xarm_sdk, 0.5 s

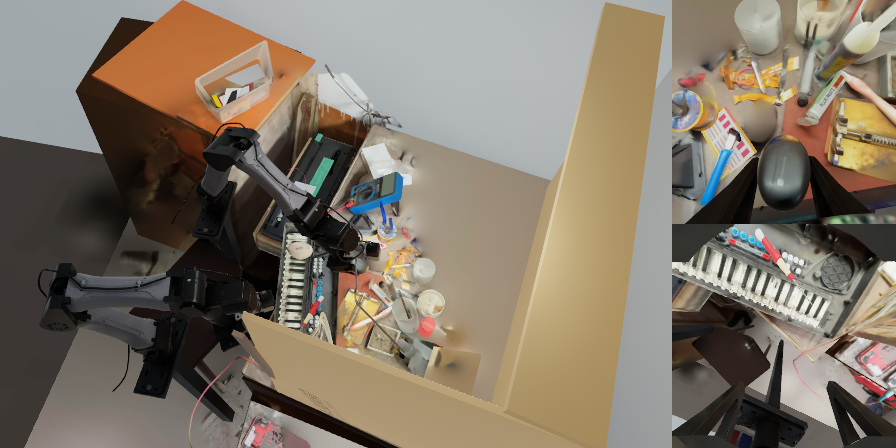R 213 -161 239, 21 12 -97, 50 -87 0, 92. L 461 90 147, 56 2 -83, -6 -100 -6, 52. Camera 504 -511 1355, -9 51 -86, 99 17 0
right.set_servo_cartesian([212.5, -161.0, 239.0, -179.9, -14.1, 29.7])
right.set_gripper_position(848)
left.set_servo_cartesian([460.6, 90.4, 147.1, -175.8, -33.6, -5.8])
left.set_gripper_position(483)

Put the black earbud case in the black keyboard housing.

right.set_gripper_position(850)
left.set_servo_cartesian([459.2, 91.4, 151.9, -175.7, -34.2, -5.4])
left.set_gripper_position(445)
